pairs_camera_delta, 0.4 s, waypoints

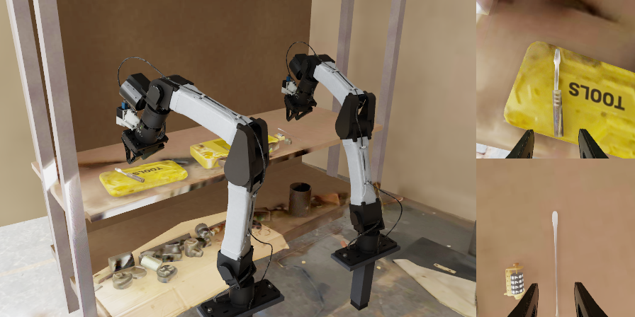R 199 -149 1515, -22 63 74, 90 -17 41, 35. L -267 -3 1103, -43 63 65, 65 -28 70, 41. Camera 932, 0 -93 -37

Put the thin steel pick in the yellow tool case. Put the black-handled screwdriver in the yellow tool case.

R: position x=-4 y=+54 z=+35 rotation rx=-0.4 ry=+0.3 rz=-0.2 grip=-1 | L: position x=-9 y=+53 z=+30 rotation rx=-0.4 ry=+0.2 rz=-0.4 grip=+1
